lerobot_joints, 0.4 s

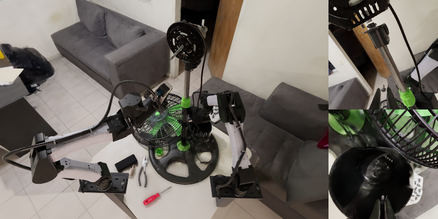R joints 12 147 98 -34 -5 -94, 468 -199 201, 11 12 -99, 95 27 14, 5. L joints -57 65 54 14 -18 27, 259 10 705, 78 -63 5, -55 -72 -43, 7. Camera -247 -6 1200, 63 5 -78, 4 -100 -3
{"right_j1.pos": 11.5, "right_j2.pos": 146.8, "right_j3.pos": 98.3, "right_j4.pos": -34.1, "right_j5.pos": -4.6, "right_j6.pos": -93.9, "right_grip.pos": 6, "left_j1.pos": -57.0, "left_j2.pos": 65.0, "left_j3.pos": 53.6, "left_j4.pos": 14.1, "left_j5.pos": -17.7, "left_j6.pos": 26.6, "left_grip.pos": 8}

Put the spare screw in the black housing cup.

{"right_j1.pos": 11.4, "right_j2.pos": 151.3, "right_j3.pos": 99.3, "right_j4.pos": -33.6, "right_j5.pos": -5.6, "right_j6.pos": -94.0, "right_grip.pos": 2, "left_j1.pos": -58.9, "left_j2.pos": 69.1, "left_j3.pos": 52.3, "left_j4.pos": 8.6, "left_j5.pos": -21.0, "left_j6.pos": 19.8, "left_grip.pos": 4}
